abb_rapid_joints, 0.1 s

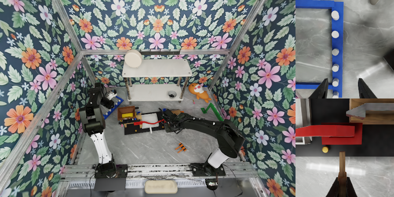R joints 45 95 61 -41 10 36, 263 -90 68, 27 4 -96, 13 -99 0, 11. L joints 14 121 101 -58 13 45, 457 377 98, 24 -15 -96, -55 -84 -1, 48. Camera -125 84 908, 63 -1 -78, -2 -100 0
T_ROB_R: MoveAbsJ [44.9,95.5,60.7,-41.4,9.7,36.2], vmax, fine, tool0;
T_ROB_R: g_MoveTo 11.4;
T_ROB_L: MoveAbsJ [13.6,120.9,101.5,-57.7,12.9,44.9], vmax, fine, tool0;
T_ROB_L: g_MoveTo 48.1;

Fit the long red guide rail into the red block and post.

T_ROB_R: g_MoveTo 0.0;
T_ROB_L: MoveAbsJ [14.3,125.2,103.0,-56.4,13.9,46.4], vmax, fine, tool0;
T_ROB_L: g_MoveTo 49.3;
